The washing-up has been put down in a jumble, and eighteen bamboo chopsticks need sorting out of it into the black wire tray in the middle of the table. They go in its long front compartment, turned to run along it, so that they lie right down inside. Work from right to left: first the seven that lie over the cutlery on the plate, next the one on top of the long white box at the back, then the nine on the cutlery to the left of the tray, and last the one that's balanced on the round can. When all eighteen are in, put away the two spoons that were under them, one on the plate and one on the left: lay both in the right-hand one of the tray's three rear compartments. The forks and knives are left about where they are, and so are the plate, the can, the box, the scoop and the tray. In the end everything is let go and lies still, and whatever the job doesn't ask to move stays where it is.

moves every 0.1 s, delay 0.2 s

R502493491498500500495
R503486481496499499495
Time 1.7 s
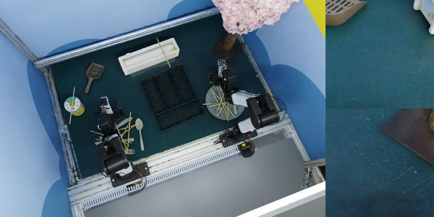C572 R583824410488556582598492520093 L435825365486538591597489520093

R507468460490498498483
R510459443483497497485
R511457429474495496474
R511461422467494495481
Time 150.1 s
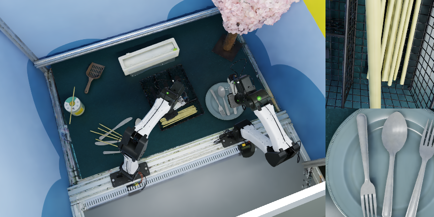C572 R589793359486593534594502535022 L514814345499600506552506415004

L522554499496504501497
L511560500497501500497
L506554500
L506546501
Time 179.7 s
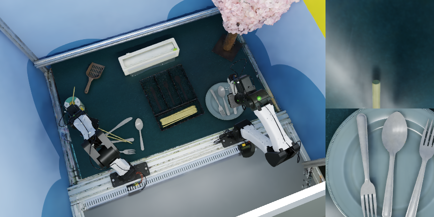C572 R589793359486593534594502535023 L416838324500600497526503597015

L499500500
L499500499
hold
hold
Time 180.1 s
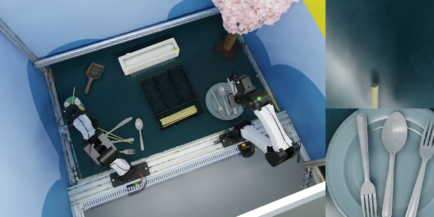C572 R589793359486593534594502535023 L415838324499600497526503597015

hold
L501505500
L501509500
L501512499
L502514498
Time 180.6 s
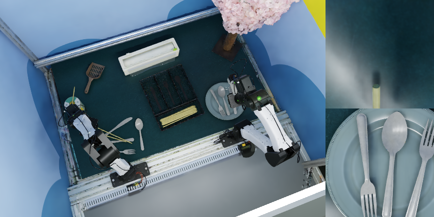C572 R589793359486593534594502535023 L414838324499600497526504597015

L503514497
L503513497
L503509497
L503507497
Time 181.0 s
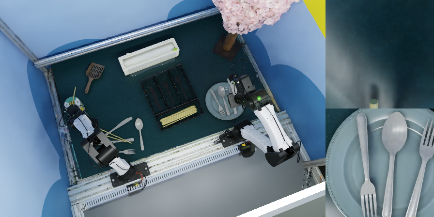C572 R589793359486593534594502535023 L414841325499600497526503597015

L504505497500500500485
L504505496500500500485
L505505496
L504504496
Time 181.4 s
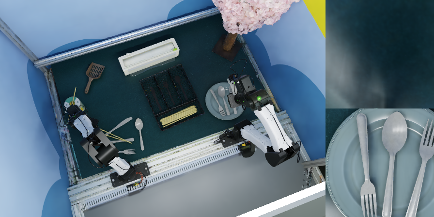C572 R589793359486593534594502535023 L414842325498600497526503597004

L504504496
L504504496
L504493496
L504482497
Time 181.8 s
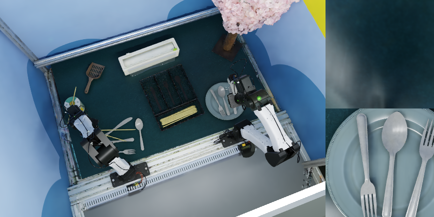C572 R589793359486593534594502535023 L414842325498600498526503597004

L504457497
L502431499
L500427501
L503437497
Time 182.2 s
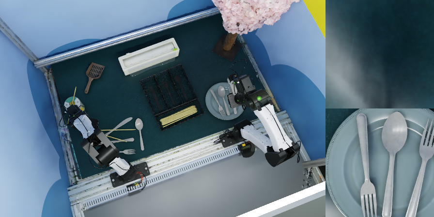C572 R589793359486593534594502535023 L414838324499600496526504596004

L509466490497500497497
L510484489496500496497
L508491492497500497497
L504492496
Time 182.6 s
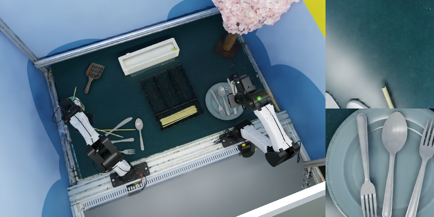C572 R589793359486593534594502535023 L413821326497600499526502597004

L502492499
L501492500
L500493501
L500494501
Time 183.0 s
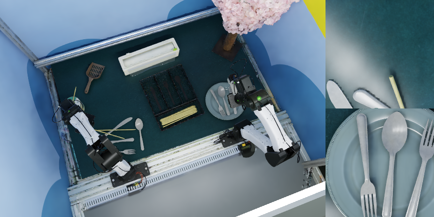C572 R589793359486593534594502535023 L414821324499600496526504596004

L500496500
L500497500
L500497501
L500498501
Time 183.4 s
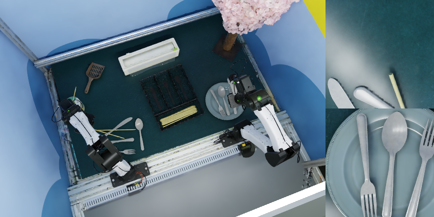C572 R589793359486593534594502535023 L414820324499600496526504596004

hold
hold
hold
hold
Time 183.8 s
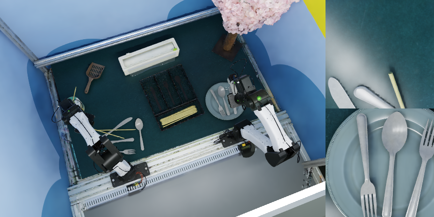C572 R589793359486593534594502535023 L414819324498600497526504596004

L510497503500503500497
L520495505500507500497
L545492509500517500497
L567492512499527499497
L583498511497535498497
L585503509496539498497
L584508508496543499497
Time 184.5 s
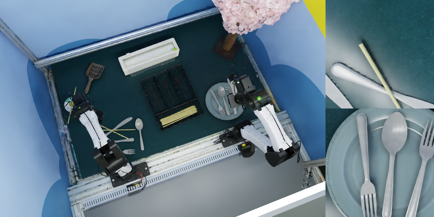C572 R589793359486593534594502535023 L428815330496600501545501589004

L583509508496546499497
L582508509496549500497
L580507510497550501498
L579507513497552501497
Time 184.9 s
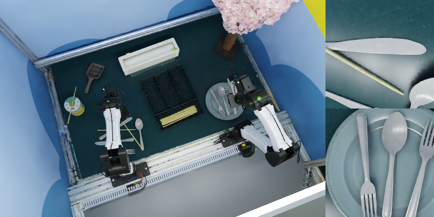C572 R589793359486593534594502535023 L453814334497600501578502563004

L578508516497552501498
L579508517497553502497
L579508516497554502497
L579508516498553502498
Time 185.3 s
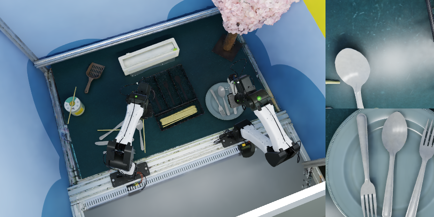C572 R589793359486593534594502535023 L484814340498600503600502504004

L578509515498553503497
L578510513497551503497
L578512513497549504498
L577514511497545505497
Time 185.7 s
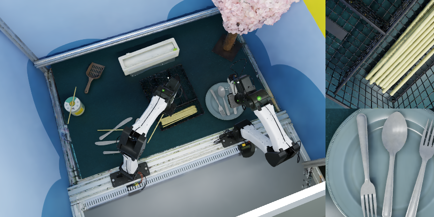C572 R589793359486593534594502535023 L508814346500600505590502456004

L575516509496542505497
L558530504496531506497
L540545498495522507498
L514560491493513508497
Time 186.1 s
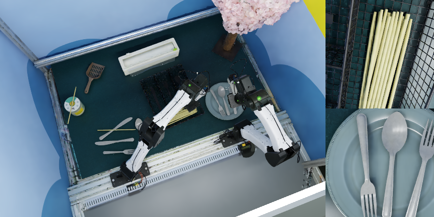C572 R589793359486593534594502535023 L541814355505600509556505417004

L504565493495507506497
L501558496497503504498
L505544501
L510522505503502497497
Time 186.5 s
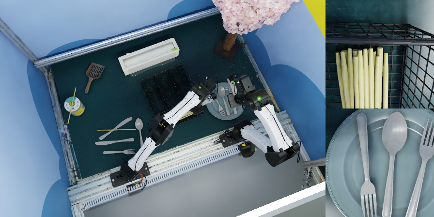C572 R589793359486593534594502535023 L545829352497600501544502410004

L509514503502502498498
L506510501
L504508499
L503508499
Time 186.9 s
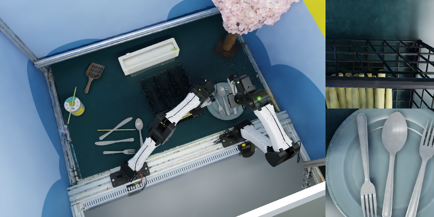C572 R589793359486593534594502535023 L546835353498600502543503410004

L503508498
L502508497
L501508497
L500507497
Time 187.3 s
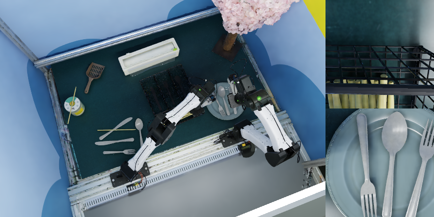C572 R589793359486593534594502535023 L546835354499600503543504410004

L500506498
L499505499
L499505499
L499505499
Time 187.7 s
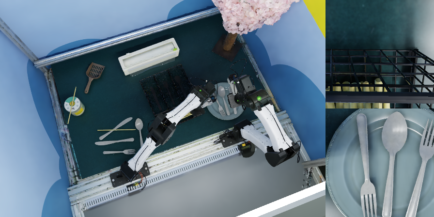C572 R589793359486593534594502535023 L547836353499600503542504409004

L499505499
L499503499
hold
hold
hold
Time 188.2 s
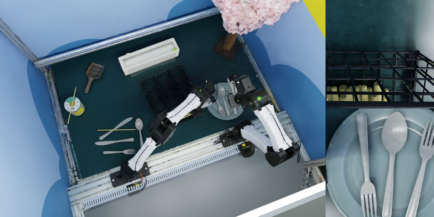C572 R589793359486593534594502535023 L547837353498600503542503409004

L500500500500500500514
L500500500500500500512
L500500500500500500509
hold
